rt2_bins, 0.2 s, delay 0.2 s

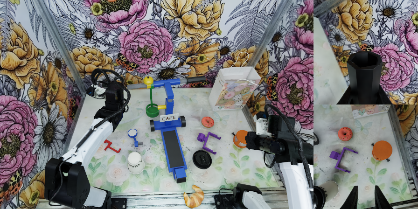R 203 -344 238, 57 -10 -81, -17 -98 -1, 26. L 464 264 323, 94 26 -19, 27 -31 91, 32. Camera -109 72 860, 64 -2 -77, -3 -100 0

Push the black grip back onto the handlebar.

0 128 128 128 128 128 128 183 128 128 127 129 129 127 204
